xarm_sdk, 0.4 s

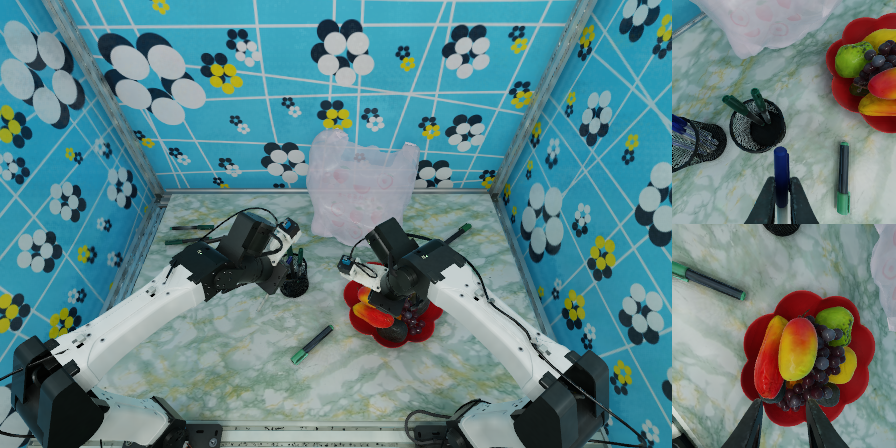R 254 -134 195, 28 20 -94, 89 -42 18, 30. L 311 81 210, 49 -34 -80, -63 -77 -5, 10. Camera -112 -46 885, 63 1 -77, 1 -100 -1
right.set_servo_cartesian([253.9, -133.6, 194.5, 169.1, -17.0, 68.2])
right.set_gripper_position(276)
left.set_servo_cartesian([310.8, 81.0, 210.0, -176.1, -36.7, -41.6])
left.set_gripper_position(88)

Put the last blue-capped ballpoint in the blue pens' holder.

right.set_servo_cartesian([221.6, -39.5, 140.0, 173.6, -1.8, 105.2])
right.set_gripper_position(292)
left.set_servo_cartesian([413.5, 156.0, 288.8, -176.8, -66.1, -24.8])
left.set_gripper_position(0)
